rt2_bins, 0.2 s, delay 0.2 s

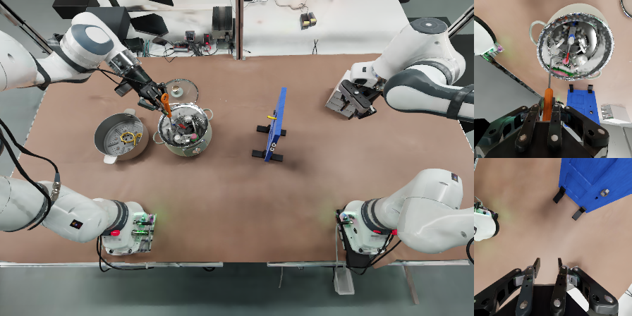R 383 -418 281, 0 0 -100, 86 51 0, 40. L 389 301 299, -46 -55 -69, 86 -46 -21, 20. Camera -51 22 935, 35 1 -94, 0 -100 -1

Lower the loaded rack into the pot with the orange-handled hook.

0 128 128 128 128 128 128 135 128 128 148 129 128 129 254
